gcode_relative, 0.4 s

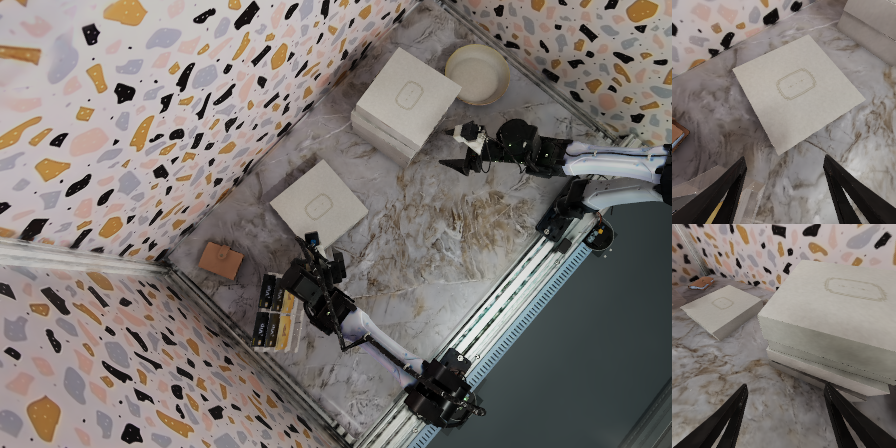R 367 -185 138, 81 35 -47, 40 -92 1, 79. L 463 239 113, 49 -44 -75, -66 -75 1, 80. Camera 367 282 1164, 10 -13 -99, -79 -62 0

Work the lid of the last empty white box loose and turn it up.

T1 G91 G1 X2.2 Y56.9 Z-20.7 A0.4 B-1.2 C-0.4 S79.8
T2 G91 G1 X-2.4 Y-3.3 Z-24.6 A5.4 B5.9 C1.7 S79.7
